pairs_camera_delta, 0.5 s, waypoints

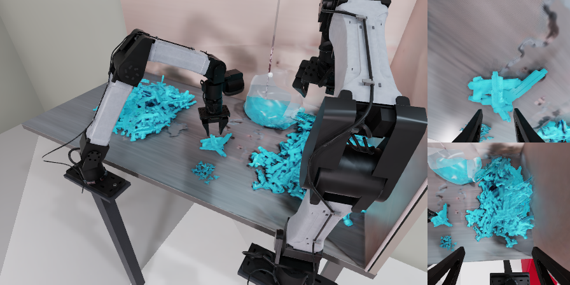R 261 -104 598, 26 42 87, 85 32 -41, 95. L 1 -38 934, 1 79 61, 98 -12 14, 43. Camera 602, 0 -79 -62

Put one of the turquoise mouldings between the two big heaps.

L: position x=-2 y=+26 z=+20 rotation rx=-0.1 ry=-0.7 rz=+0.1 grip=-1
